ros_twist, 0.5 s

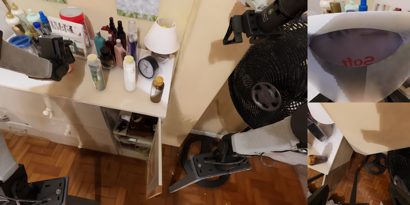R 277 -351 309, 47 1 -88, 2 -100 0, 92. L 544 284 82, 87 33 -36, 36 -93 3, 70. Camera -82 5 557, 55 -18 -82, -18 -98 9

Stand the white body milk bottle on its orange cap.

right_twist: {linear: {x: 0.000, y: 0.000, z: 0.000}, angular: {x: 0.00, y: 0.00, z: 0.00}}
right_gripper: {position: 0.092}
left_twist: {linear: {x: -0.004, y: 0.001, z: 0.009}, angular: {x: 0.04, y: -0.09, z: 0.01}}
left_gripper: {position: 0.029}
